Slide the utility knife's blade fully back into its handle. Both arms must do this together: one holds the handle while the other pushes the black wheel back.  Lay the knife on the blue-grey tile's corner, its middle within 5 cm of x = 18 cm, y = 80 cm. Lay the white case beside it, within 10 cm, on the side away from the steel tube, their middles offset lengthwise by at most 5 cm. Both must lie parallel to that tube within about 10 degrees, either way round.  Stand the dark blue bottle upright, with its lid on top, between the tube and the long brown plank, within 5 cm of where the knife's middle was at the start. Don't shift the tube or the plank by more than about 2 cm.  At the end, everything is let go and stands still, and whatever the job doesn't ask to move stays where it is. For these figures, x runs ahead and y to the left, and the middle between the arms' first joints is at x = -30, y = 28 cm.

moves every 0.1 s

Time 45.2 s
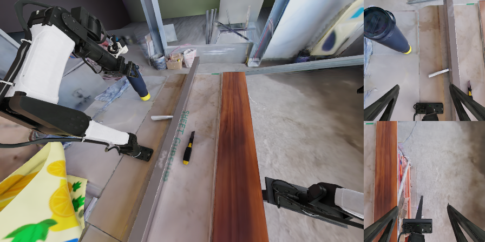C554 R628562306514588546596499471092 L425562369514587548596500471092

R493503499502501501500 L504503495499499499500
R486506499504501502500 L508506490497499498500
R474508497508502503465 L511509485496498497500
R463506496513503504465 L513508482497497497500
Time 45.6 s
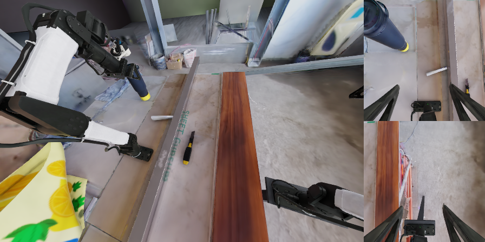C554 R623566306512587548596502472066 L427565367516588544596497471092

R464504494513504505483 L511505483498497497500
R467505494512504507500 L514508478496497496490
R468508496511504509500 L518513472494497496490
R467510496510503510500 L522516468493496496495
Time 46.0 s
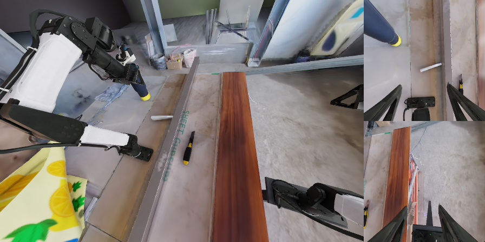C554 R613570305507581558596510473057 L432568361519590539596492471082

R466510496510502511500 L523515467493496496500
R466509496510502512500 L522516468493496496500
R466509496510501512500 L521517469492496497500
R469508496508501512500 L521517469492497498500
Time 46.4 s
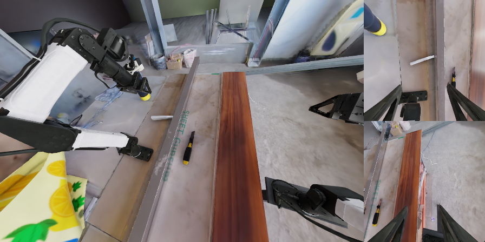C554 R599575303496575566594524478057 L443575349522593529595486471082

R473507496507502512500 L521517469493498499500
R476505497506502511500 L521517469493498499500
R478505497506501511500 L520517469493499500500
R479505498506501511500 L520517470494499501500
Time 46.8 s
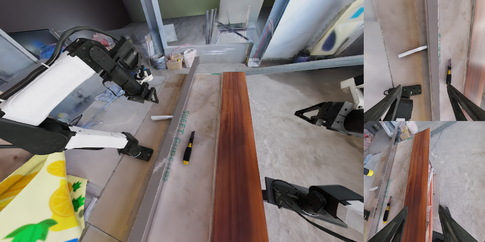C554 R591579302487570570592536482057 L451582338523596518593484468082

R478505498505500511500 L521517471494499501500
R477505498504500511500 L521517472495499501500
R478505498504500512500 L522518473496499502500
R479505497504500512500 L522519473496499503500
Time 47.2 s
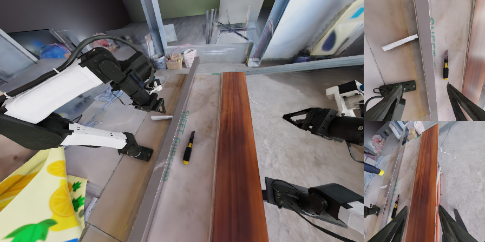C554 R583582302477565572588546487057 L459587327521597511592484463082

R479505497504500512500 L522520474496498504500
R478505497503500512500 L522521474496498505500
R478505498503500512500 L522521474497498506500
R479505498502500513500 L522521474498497506500
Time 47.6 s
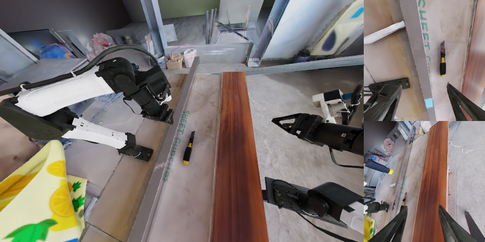C554 R576585301468560573583555491057 L466593318517598505591486460082

R479505498502500513500 L523521474499496506500
R479505497501500513500 L522521475499495506500
R478506497500499513500 L522521475500494506500
R479505497500500513500 L523521475501493505500
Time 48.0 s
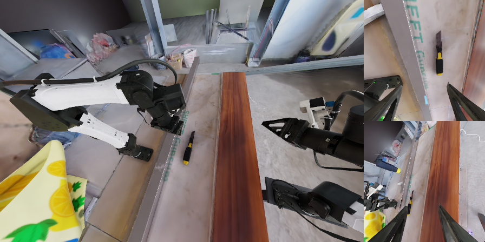C554 R567588300457554572575566495057 L475601307509600503591493460082

R479505497500500513500 L524519474501493505500
R482504498500500512500 L525518475502492504500
R487503499499501510500 L526515478503491502500
R490501499499501508500 L525510482503491500500
